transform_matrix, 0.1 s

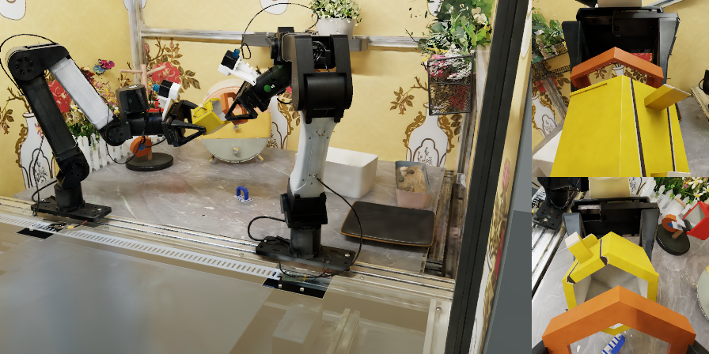R 188 -63 273, 4 83 -56, 94 17 31, 80. L 181 17 232, 17 -98 9, -92 -19 -34, 68. Camera -887 -568 528, 87 34 -34, 37 -93 0
right matrix: -0.352 0.935 0.038 0.188 0.538 0.169 0.826 -0.063 0.766 0.311 -0.563 0.273; gripper: 0.080
left matrix: -0.348 -0.921 0.173 0.181 0.024 -0.193 -0.981 0.017 0.937 -0.337 0.089 0.232; gripper: 0.068

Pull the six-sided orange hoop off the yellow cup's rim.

right matrix: -0.371 0.928 0.017 0.182 0.516 0.191 0.835 -0.064 0.772 0.319 -0.549 0.284; gripper: 0.068
left matrix: -0.333 -0.925 0.182 0.182 0.008 -0.196 -0.981 0.016 0.943 -0.325 0.072 0.226; gripper: 0.057
